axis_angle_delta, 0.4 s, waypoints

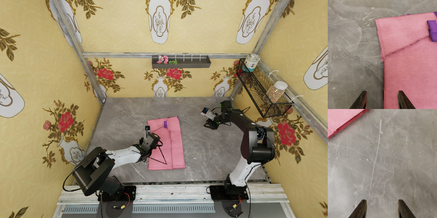R 404 -253 87, 31 45 -84, 81 -58 0, 40. L 305 150 57, 76 4 -65, 4 -100 -1, 39. Camera -122 50 877, 64 0 -77, -1 -100 0

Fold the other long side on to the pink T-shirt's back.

right position: 0.2 0.7 0.6; rotation: 0.84 -0.34 0.42 4.2; gripper: 4.0
left position: 0.0 0.0 0.0; gripper: 4.0
